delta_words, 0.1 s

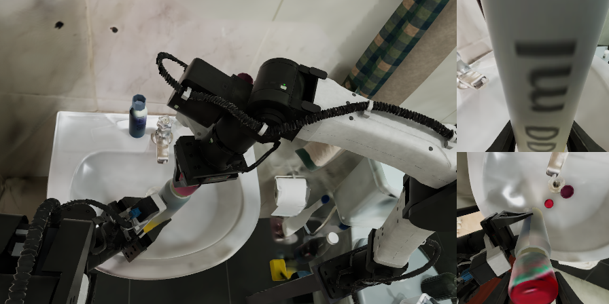R 75 529 235, -26 96 -9, 90 27 34, 43. L 36 665 220, 73 29 62, 62 8 -78, 48. Camera 701, 23 85 47, 97 -26 0

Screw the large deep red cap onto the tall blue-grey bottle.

R right 3 up 7 tipnear 8 cw 30 tipright 2 close 43 L up 2 tipaway 1 cw 1 close 41
